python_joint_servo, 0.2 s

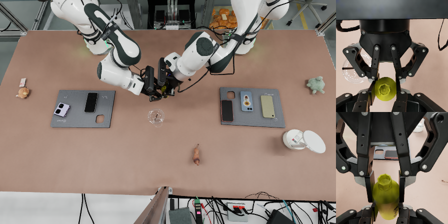R joints 12 22 30 -114 64 149 -107, 481 -2 225, -2 77 -64, 100 3 0, 36. L joints -28 18 -18 -105 -19 141 58, 481 1 268, 0 -42 -91, -100 -2 1, 36. Camera 885 49 1048, -34 -3 -94, -3 100 -3
right.servo_j([0.214, 0.380, 0.520, -1.983, 1.122, 2.609, -1.867])
right.gripper.move(0.036)
left.servo_j([-0.490, 0.320, -0.314, -1.832, -0.329, 2.460, 1.006])
left.gripper.move(0.036)

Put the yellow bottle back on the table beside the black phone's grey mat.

right.servo_j([0.212, 0.372, 0.516, -1.989, 1.125, 2.602, -1.871])
right.gripper.move(0.000)
left.servo_j([-0.489, 0.319, -0.316, -1.834, -0.330, 2.461, 1.007])
left.gripper.move(0.001)
